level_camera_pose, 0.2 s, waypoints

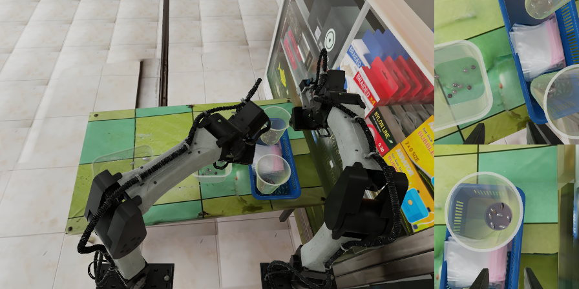R 266 648 508, -16 87 48, 99 10 13, 32. L 72 639 384, 19 90 38, 97 -11 -22, 37. Camera 825, 2 84 55, 100 -2 0
R566662377484587548599510513032 L518660346519590538597489478037

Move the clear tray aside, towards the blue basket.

R568666358479584551598521507030 L497660345515590542599486495038
